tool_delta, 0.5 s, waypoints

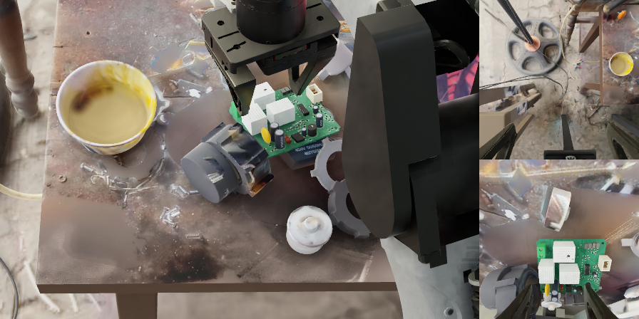R 87 654 390, 10 97 -21, 91 -1 42, 53. L -292 407 264, -1 89 46, 100 -1 3, 93. Camera 712, 8 89 44, 100 -9 0

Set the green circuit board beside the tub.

R505501522500502500501 L500500500
